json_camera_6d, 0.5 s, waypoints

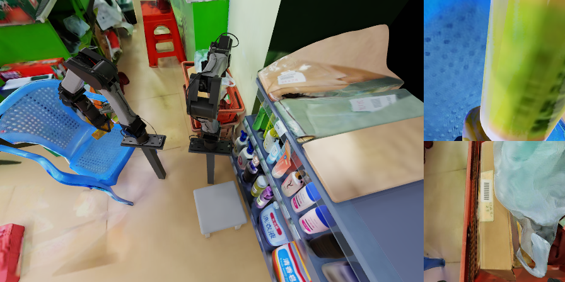R -9 -346 946, -29 -15 94, 96 -7 28, 71. L -541 -67 969, 18 61 78, 71 47 -53, 47. Camera 786, 0 -56 -83
{"right": {"position": [-0.009, -0.346, 0.946], "rotation": [-0.025, -0.986, -0.164, 0.956, -0.071, 0.283], "gripper": 0.071}, "left": {"position": [-0.541, -0.067, 0.969], "rotation": [0.680, -0.644, 0.350, 0.712, 0.467, -0.525], "gripper": 0.047}}

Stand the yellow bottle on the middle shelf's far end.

{"right": {"position": [-0.087, -0.336, 0.999], "rotation": [-0.039, -0.861, -0.508, 0.770, -0.350, 0.534], "gripper": 0.071}, "left": {"position": [-0.389, -0.219, 0.948], "rotation": [0.593, -0.794, -0.132, 0.588, 0.540, -0.603], "gripper": 0.040}}
